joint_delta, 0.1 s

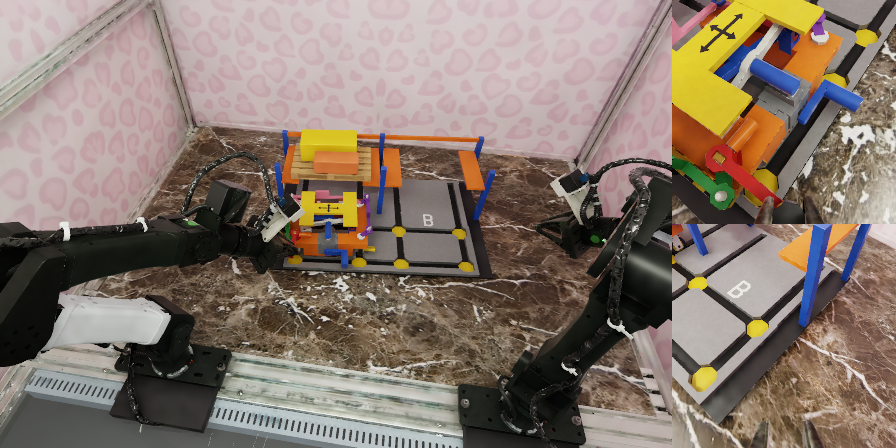R joints -35 90 58 -44 -54 -75, 329 -363 140, 56 59 -58, 72 -69 0, 19. L joints -23 55 22 -7 19 18, 233 139 95, 49 -58 -65, -76 -64 0, 17. Camera -278 -32 746, 67 10 -74, 15 -99 0

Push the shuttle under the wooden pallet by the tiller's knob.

R500500500500500500501 L516527504526515514495
